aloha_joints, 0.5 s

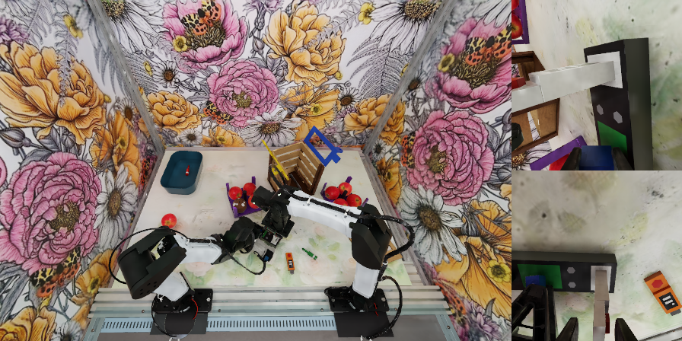R joints 53 107 86 -68 -1 86, 210 -23 91, 0 1 -100, -54 -84 -1, 29. L joints -50 85 25 22 -1 88, 236 30 46, 53 -59 -61, -42 44 -79, 24. Camera -138 63 879, 64 -1 -77, 0 -100 1
[-0.876, 1.488, 0.438, 0.386, -0.025, 1.530, 0.26, 0.919, 1.868, 1.506, -1.191, -0.009, 1.499, 0.32]

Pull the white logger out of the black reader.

[-0.875, 1.506, 0.403, 0.355, -0.014, 1.535, 0.20, 0.918, 1.866, 1.477, -1.164, -0.011, 1.507, 0.17]
